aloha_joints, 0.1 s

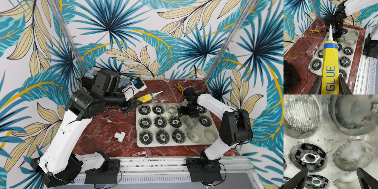R joints 12 95 68 -62 0 14, 288 -245 81, 0 1 -100, -3 -100 -1, 91. L joints -36 70 104 -72 23 22, 195 85 416, 36 -74 -57, -91 -40 -7, 28. Camera -123 87 862, 62 -2 -79, -2 -100 2
[-0.624, 1.222, 1.823, -1.251, 0.395, 0.378, 0.30, 0.201, 1.660, 1.190, -1.082, -0.002, 0.236, 0.99]

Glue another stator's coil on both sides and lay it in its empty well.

[-0.624, 1.221, 1.823, -1.251, 0.394, 0.378, 0.27, -0.121, 1.621, 1.169, -1.109, 0.002, -0.136, 1.00]
